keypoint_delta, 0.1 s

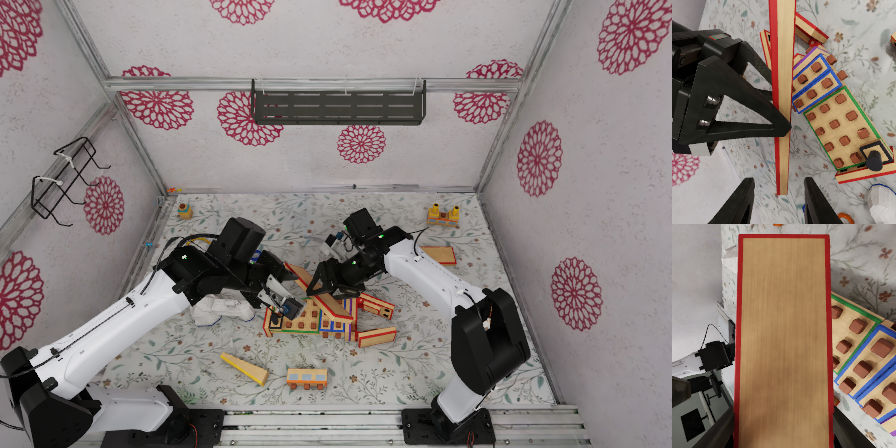R -44 713 378, -73 67 -14, 64 74 21, 63. L -112 654 367, 55 78 29, -52 59 -61, 36. Camera 890, -1 77 63, 100 1 0

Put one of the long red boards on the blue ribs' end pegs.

R499488487518512503458455492 L500500500503497503498502497
